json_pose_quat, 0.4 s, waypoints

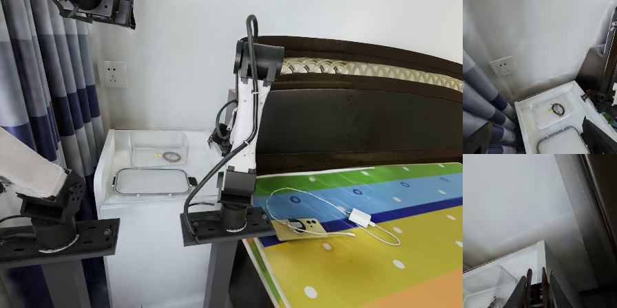R 360 -226 116, 99 9 -14, 2 -89 -46, 22. L 248 90 422, 85 -31 -43, -34 -94 0, 92. Camera -413 -2 431, 84 -31 -44, -28 -95 14
{"right": {"position": [0.360, -0.226, 0.116], "rotation": [0.185, -0.742, 0.144, -0.628], "gripper": 0.022}, "left": {"position": [0.248, 0.090, 0.422], "rotation": [0.091, 0.832, -0.146, 0.528], "gripper": 0.092}}

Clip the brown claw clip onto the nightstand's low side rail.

{"right": {"position": [0.360, -0.232, 0.117], "rotation": [0.186, -0.742, 0.144, -0.628], "gripper": 0.035}, "left": {"position": [0.248, 0.089, 0.422], "rotation": [0.092, 0.831, -0.147, 0.528]}}
